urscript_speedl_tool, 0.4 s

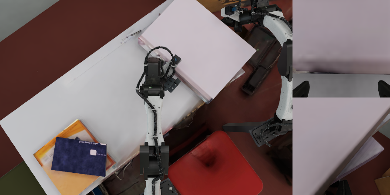R 332 1251 473, -83 56 1, 4 4 100, 0. L 93 1202 240, 42 79 45, 74 -1 -67, 94. Camera 1283, 0 99 11, 100 0 0

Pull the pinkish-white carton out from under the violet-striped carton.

speedl(in_tool([0.023, -0.067, 0.033, 0.21, 0.08, 0.09]), a=5) # right
rq_move(255) # right
speedl(in_tool([0.065, 0.011, 0.014, -0.01, 0.19, 0.12]), a=5) # left
rq_move(0) # left
